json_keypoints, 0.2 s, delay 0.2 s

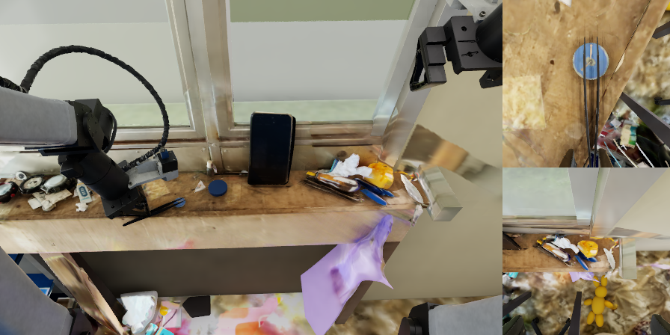R 281 -275 306, 48 -2 -88, 1 -100 2, 93. L 291 205 21, 12 -27 -95, -90 -44 1, 19. Camera -82 3 539, 68 -2 -73, -3 -100 0
{"right": {"points": [223.1, -273.0, 411.7, 280.0, -218.2, 305.0, 281.1, -331.4, 307.6]}, "left": {"points": [276.3, 237.6, 135.9, 273.7, 196.3, 21.6, 308.7, 213.6, 21.2]}}

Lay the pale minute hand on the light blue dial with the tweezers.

{"right": {"points": [223.0, -272.8, 411.7, 279.9, -218.0, 305.2, 281.0, -331.1, 307.6]}, "left": {"points": [271.2, 240.5, 128.7, 269.1, 195.3, 15.8, 304.5, 212.8, 15.1]}}
